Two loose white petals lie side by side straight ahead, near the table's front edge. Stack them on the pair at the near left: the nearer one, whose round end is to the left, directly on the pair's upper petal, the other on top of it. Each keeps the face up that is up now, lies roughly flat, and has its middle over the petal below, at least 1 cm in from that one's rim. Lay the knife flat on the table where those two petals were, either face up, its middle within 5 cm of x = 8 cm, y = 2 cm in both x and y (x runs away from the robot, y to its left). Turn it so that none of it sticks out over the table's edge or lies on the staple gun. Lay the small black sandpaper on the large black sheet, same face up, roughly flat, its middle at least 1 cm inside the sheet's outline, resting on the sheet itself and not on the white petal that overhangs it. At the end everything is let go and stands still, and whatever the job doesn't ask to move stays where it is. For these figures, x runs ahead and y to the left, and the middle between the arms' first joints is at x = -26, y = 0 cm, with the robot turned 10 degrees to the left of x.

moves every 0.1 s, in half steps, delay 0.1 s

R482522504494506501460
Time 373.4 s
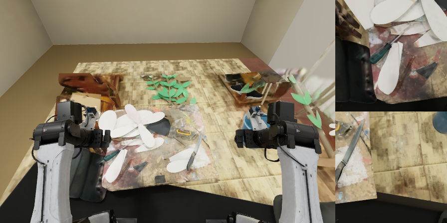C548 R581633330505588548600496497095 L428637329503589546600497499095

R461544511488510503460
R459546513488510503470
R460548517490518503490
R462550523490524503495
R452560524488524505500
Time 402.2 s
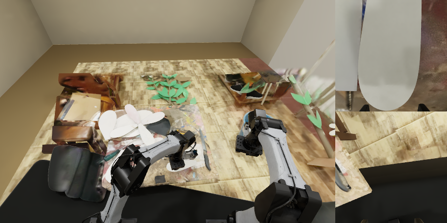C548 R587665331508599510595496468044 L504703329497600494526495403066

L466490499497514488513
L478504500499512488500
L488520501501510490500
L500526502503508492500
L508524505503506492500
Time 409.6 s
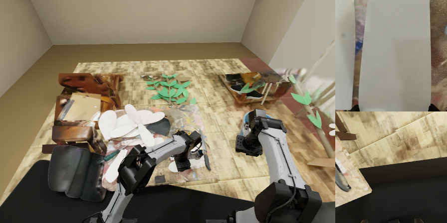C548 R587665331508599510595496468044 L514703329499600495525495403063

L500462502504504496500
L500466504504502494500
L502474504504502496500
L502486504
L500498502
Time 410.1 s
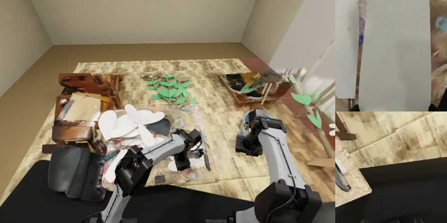C548 R587665331508599510595496468044 L514698329501600497524496403063

hold
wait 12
L470502500500490500500
L440502495500480500500
L436498493500480500500
L430484502502472498500
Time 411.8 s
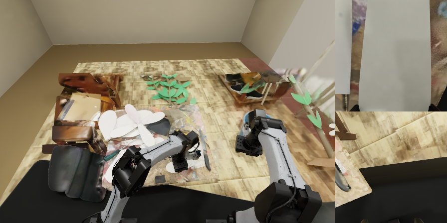C548 R587665331508599510595496468044 L507700326499600494528495404063

L431482506506470495500
L418488499504468496500
L436490499502474498500
L440490501504474496500
L434494499504472496500
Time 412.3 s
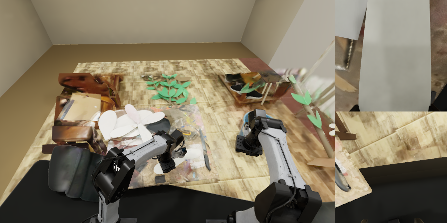C548 R587665331508599510595496468044 L494698327501600496543496410063

L416496493502468498500
L434492499502472498500
L438492501502474498500
L432494498502472498500
L416496491500470500500
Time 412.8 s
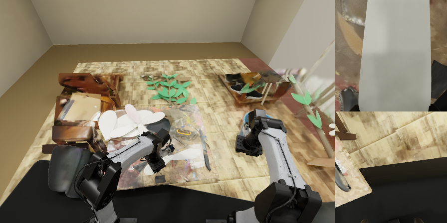C548 R587665331508599510595496468044 L479697325502600497558497418063

L432494494500474500500
L436494495502474498500
L432498494502474498500
L417498489500470500500
L434496495500476500500
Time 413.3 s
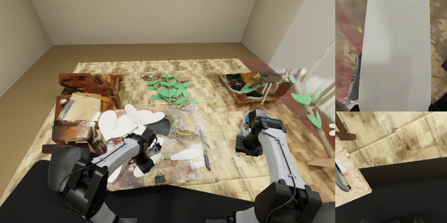C548 R587665331508599510595496468044 L463697324502600498572497431063

L436496493500478498500
L431498490500478500500
L417500485498474500500
L435498491500480500500
L437498489500480500500
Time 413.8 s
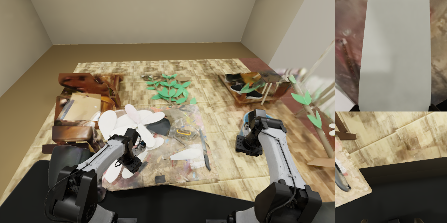C548 R587665331508599510595496468044 L448696323503600499584497446063

L431498486498480500500
L417498485498476498500
L433500488498482498500
L437502485498482498500
L439502485498482498500
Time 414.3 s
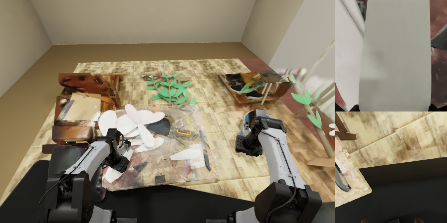C548 R587665331508599510595496468044 L434696322503600500592498460063

L435502485498480498500
L445502487498484498500
L471516490498492498500
L487528493
L495536494
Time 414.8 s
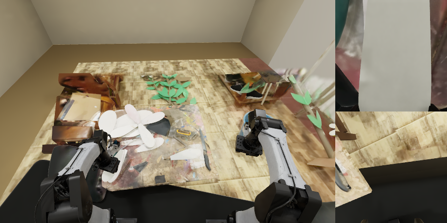C548 R587665331508599510595496468044 L425697320503600500596497471063

L494538498
L494534500
L496526500
L498524500
L500526498
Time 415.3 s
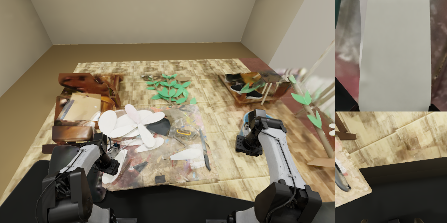C548 R587665331508599510595496468044 L424701320503600500595498470063

L500530496
L500532494
L500524496
L500518498
L500512496
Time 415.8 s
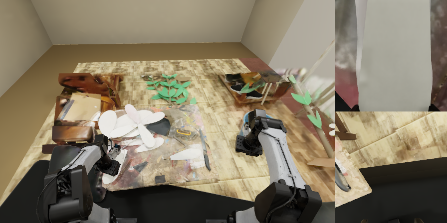C548 R587665331508599510595496468044 L424704320503600501595498470063

L500512494496498498514
L501512492496498498510
L501512492496498498506
L503510492
L502506496
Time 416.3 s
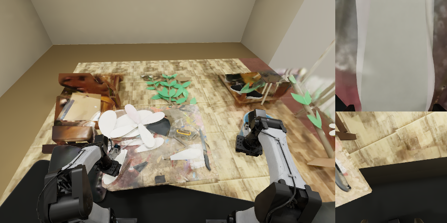C548 R587665331508599510595496468044 L424705320503600500596497471074

hold
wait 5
L506470500
L510438503
L539412513502508500514
L564394523504516500515
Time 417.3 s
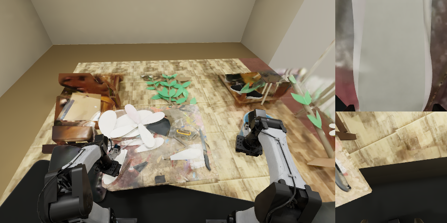C548 R587665331508599510595496468044 L424701321503600499596496471079

L589420521504524498509
L591454512498524498500
L588478505496522498500
L585486513498522498500
L586488523500522498500
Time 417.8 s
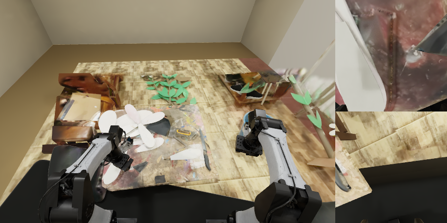C548 R587665331508599510595496468044 L442692325504600500588496452088

L586490527502522498500
L588490527502522498500
L588490527504522498500
L590490530504522498500
L590490530504524498500
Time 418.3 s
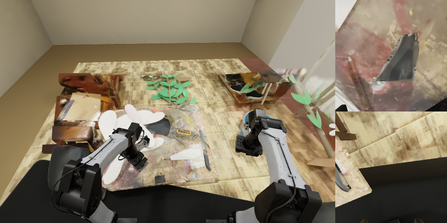C548 R587665331508599510595496468044 L460693330505600499578495437088

L590490532504524498500
L590490530504524498500
L590492528504524498500
L590492526502526496500
L590492526502526496500
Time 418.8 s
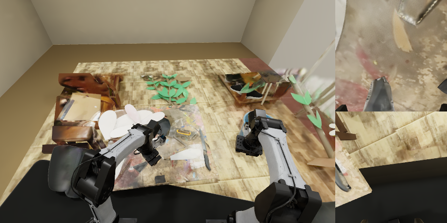C548 R587665331508599510595496468044 L478693336506600500566496425088

L588492523502528498500
L591492522504530498500
L591492520504530498500
L589492519502530498500
L589492521502532498500
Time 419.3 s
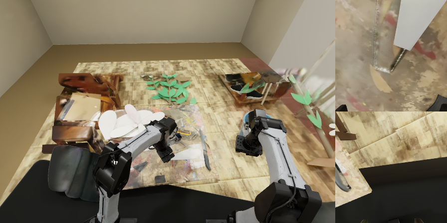C548 R587665331508599510595496468044 L496693341508600501552497414088

L587494521502532498500
L587496517502532498500
L579496513500530500500
L569496510500528500500
L556494505500524502500
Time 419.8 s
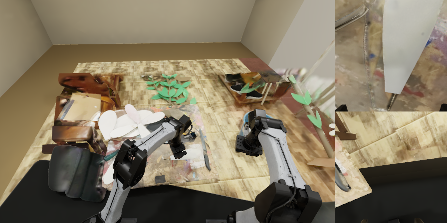C548 R587665331508599510595496468044 L513694347511599502536498407088

L536494499500518502500
L528496496498516502500
L526496496498514502500
L528498500500514502500
L526498498500512502500
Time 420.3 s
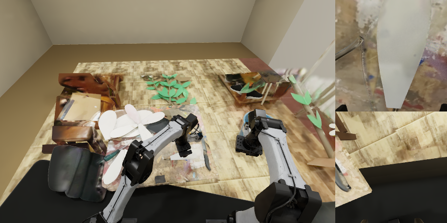C548 R587665331508599510595496468044 L519694349511599501529498404088

L524498496500512502500
L522496496500512502500
L522496498500510500500
L520498496500510500500
L515498493500508502500
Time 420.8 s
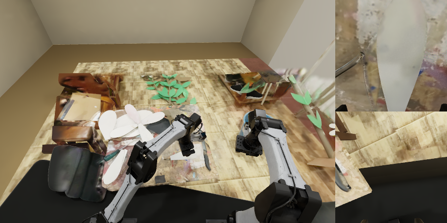C548 R587665331508599510595496468044 L523694350511599501525498403088

L511498493500508502500
L509498493500506502500
L506498495
L508498497
L508498497
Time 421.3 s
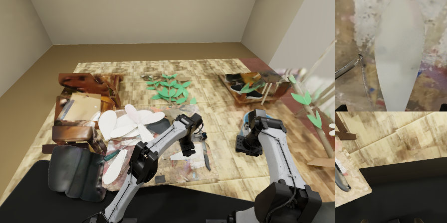C548 R587665331508599510595496468044 L523694350510599500524498403088

L506498497
L502498496
hold
hold
hold
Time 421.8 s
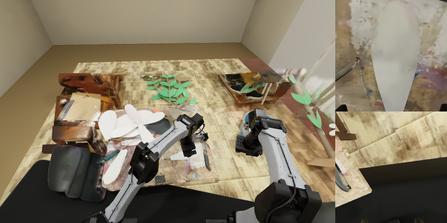C548 R587665331508599510595496468044 L524693349510599500522498402088

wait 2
L526516502501502492505
L552530500501504482505
L552530498499506484500
L556540497499506482500
L552548496499504482500
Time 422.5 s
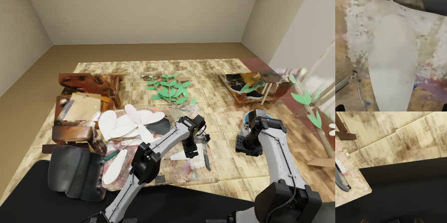C548 R587665331508599510595496468044 L529697348514599500519497402092

L540556499499502484500
L528562500499500488500
L522552504501500490500
L518546503501500492500
L512542499499500494500
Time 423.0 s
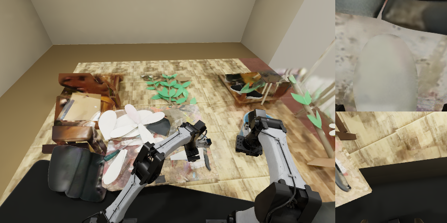C548 R587665331508599510595496468044 L532707348518598500518496402092

L506544495496500496500
L503550490494500500500
L499556488492498501500
L499556488492498501500
L499556488492500501500
L499554488492500501495
L499554488492500501495
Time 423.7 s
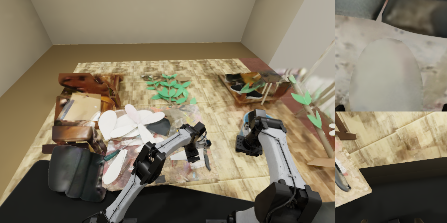C548 R587665331508599510595496468044 L533709349518598500518497402091

L499554486492500501492
L497554486492500501492
L497554486492500501492
L495556486492498503492
L495556486490498503492
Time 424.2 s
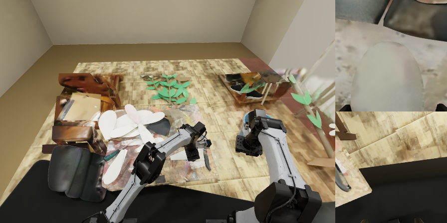C548 R587665331508599510595496468044 L533709349520598500518497402078

L493556483490498503492
L493554483490500505492
L491556483490500505492
L491556483490500505492
L491556483490498505492
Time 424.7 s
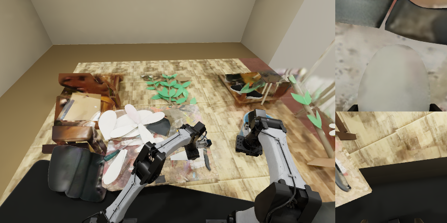C548 R587665331508599510595496468044 L534709349520598501518497402065

L489556483490498505492
L489556483490498505495
L490556481490500505495
L493536485492500503506
L499518490494500501500
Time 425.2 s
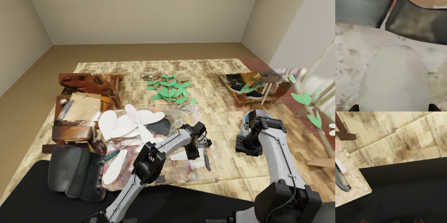C548 R587665331508599510595496468044 L534709349520598501518497402065

L501494492496498500500
L502472494498498498500
L502444494
L504418496
L504430496
L499460492
L493490485494500501500
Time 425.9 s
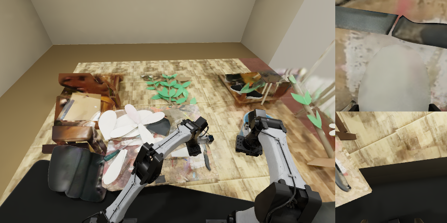C548 R587665331508599510595496468044 L535700350522598502518498402065

L495494488494500501500
L499494492
L502492494
L504494496
L504496496
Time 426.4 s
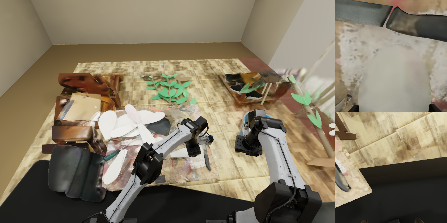C548 R587665331508599510595496468044 L533699349520598500518496402065

L504496498
L504496500
L502496500
L502496500
L502496502
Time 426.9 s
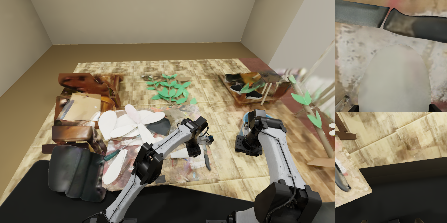C548 R587665331508599510595496468044 L534699348521598499518495402065

L502496502
L502496502
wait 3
L470498496500490500500
L441498491500482500500
L439494491502482500500
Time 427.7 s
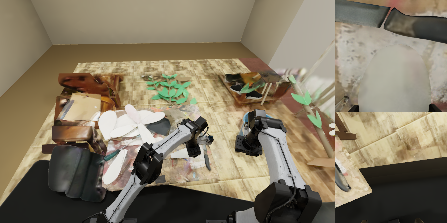C548 R587665331508599510595496468044 L530702345518598496520493402065

L439472505509478493500
L438462519515474489500
L419470511513472493500
L441476515510478495500
L441480515510478495500
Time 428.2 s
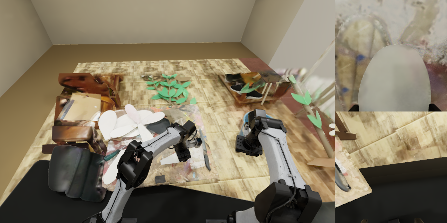C548 R587665331508599510595496468044 L516700342519598498534492406065

L433486510510476497500
L412488499508472499500
L431482508510478499500
L435480513512478499500
L429484510512476499500
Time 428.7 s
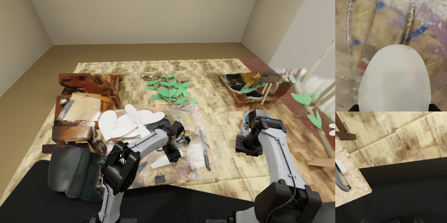C548 R587665331508599510595496468044 L504699341520598503546493411065

L410490499508472501500
L426490502508478501500
L429486506510478501500
L425490504510476501500
L408492494508472503500
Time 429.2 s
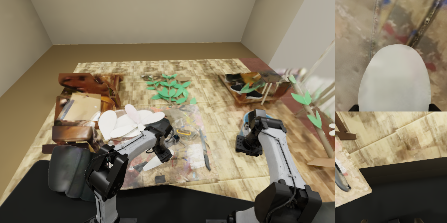C548 R587665331508599510595496468044 L491698339520598506558493419065

L426492500506478502500
L426490502508478503500
L422494500508478503500
L405498488506474502500
L424494496506480502500
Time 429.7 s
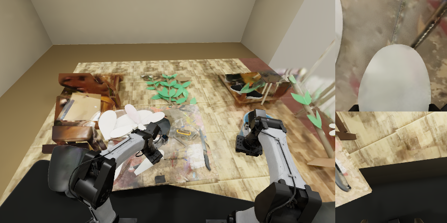C548 R587665331508599510595496468044 L476697337519598509570493429065

L428494496506480502500
L424496494506478504500
L407500484504474504500
L425498490504480504500
L426496492504480504500
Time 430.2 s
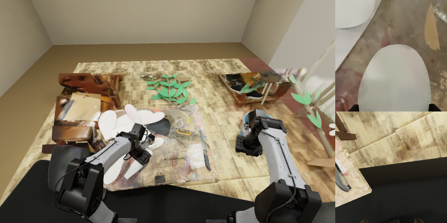C548 R587665331508599510595496468044 L461696336517598513581494441065

L423498490504480504500
L407500480504478504500
L425500484504484504500
L429500484504486504500
L425502484502484504500
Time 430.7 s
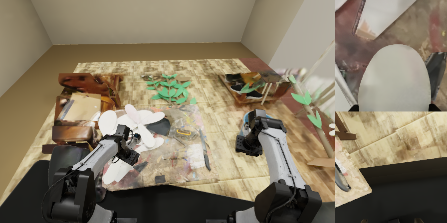C548 R587665331508599510595496468044 L449695335515598516588494453065

L411502479500480504500
L431500482502486504500
L435504481500488504500
L438510477500488504500
L434514476498486502500
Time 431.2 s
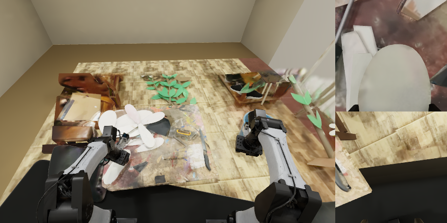C548 R587665331508599510595496468044 L435695333512598519594495466065

L448512480500488502500
L473520490
L490530495
L496536498
L496536500
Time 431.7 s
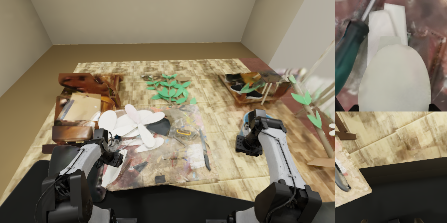C548 R587665331508599510595496468044 L429698332510598519596495472065

L496534502
L496528500
L498526498
L499528494
L499532492
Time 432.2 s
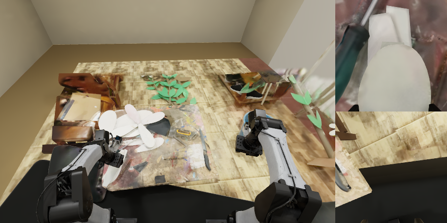C548 R587665331508599510595496468044 L428701333510597520596496472065

L499532492
L499526494
L497520494
L497516492498502502514
L499516490498504502511
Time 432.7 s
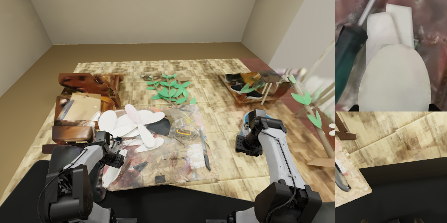C548 R587665331508599510595496468044 L428703333510597520596496472069

L499516490496504502507
L497516490
L497514490
L499508492
L498502496
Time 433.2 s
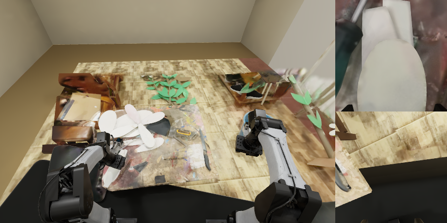C548 R587665331508599510595496468044 L429705332510598518595495470076

hold
hold
hold
R475516508498492500500 L498472500
R453532516494484500500 L498446500
R451536516494484501500 L498440502
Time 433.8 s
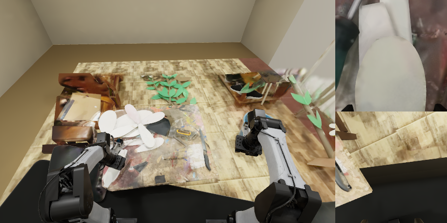C548 R584666332507599510596496472044 L429705331511598517595495470076

R448546520492486501500 L494420505
R448550522492486501500 L490412499
R436554527492484501500 L489404491500496500500
R452542520494488501500 L491424489
R452542520494490501500 L485428483496490500500
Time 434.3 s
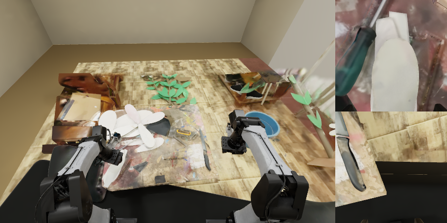C548 R571675336505600505599495486044 L427690334510597520596497471076

R450544520494488501500 L478428478492484499500
R434554523492482501500 L470414479492478501500
R448544518492486501500 L475430482494482501500
R461538515494490501500 L476432476492480499500
R469530513496494502500 L474438470490478499500
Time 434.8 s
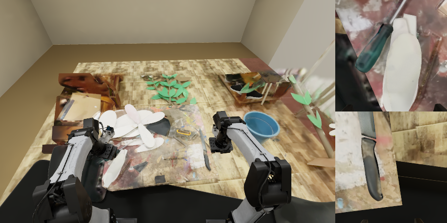C548 R562683340505600501600495497044 L423679332508598518597496478076

R467528515496494502500 L470432475492476499500
R465526513496492502500 L474438480494480501500
R475516512 L486458479492484499500
R485504513 L488468479492486499500
R493498511 L490474481492486499500
